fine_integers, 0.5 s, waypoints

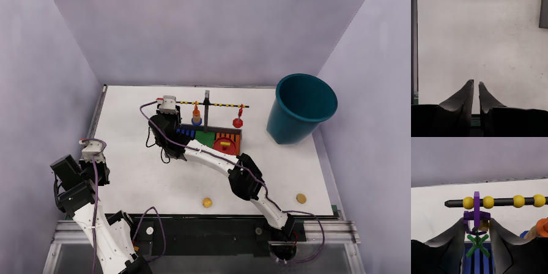R 445 134 235, 99 -10 -7, -10 -99 0, 29. L 186 366 202, 76 0 -65, 0 -100 0, 5. Camera -116 20 987, 49 -2 -87, 0 -100 2
44481,13403,23517,22446,-1107,20930,2888,18560,36557,20226,28499,3,13187,543

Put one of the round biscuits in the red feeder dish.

44472,13433,23756,22483,-1224,20997,5753,18555,36552,20234,28507,-18,13184,6374
